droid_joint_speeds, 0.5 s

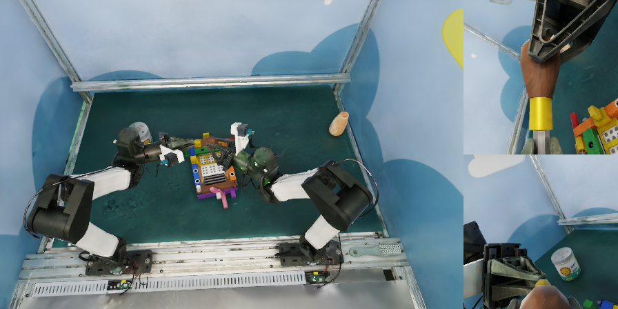R joints 40 90 28 68 -16 29, 299 -3 235, 57 82 11, 76 -47 -46, 34. L joints -16 87 35 45 56 61, 317 70 214, 30 -95 -8, -57 -12 -82, 11. Camera -196 -40 946, 54 -3 -84, -5 -100 0

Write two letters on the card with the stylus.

[-0.01, 0.00, 0.01, -0.01, -0.01, 0.00, 0.73, 0.00, 0.00, 0.01, 0.02, 0.02, 0.01, 0.70]
